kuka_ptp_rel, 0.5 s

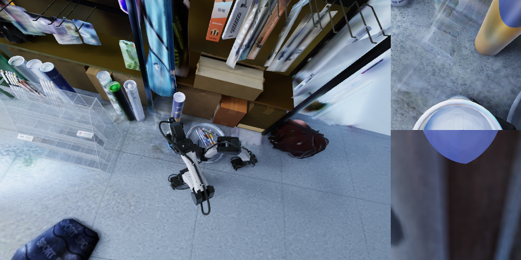R joints 69 131 56 70 25 0, 256 253 90, 71 70 -7, 70 -71 4, 64. L joints 8 57 65 -61 2 2, 254 260 257, 62 6 -78, 9 -100 0, 0. Camera -112 366 1193, 35 -24 -91, -29 -95 14

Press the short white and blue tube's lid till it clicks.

R: PTP_REL {A1 -0.01, A2 -0.06, A3 -0.09, A4 -0.14, A5 0.08, A6 0.31}
R: GRIP(44.6)
L: PTP_REL {A1 -0.17, A2 -3.82, A3 -7.80, A4 6.72, A5 -0.27, A6 0.01}
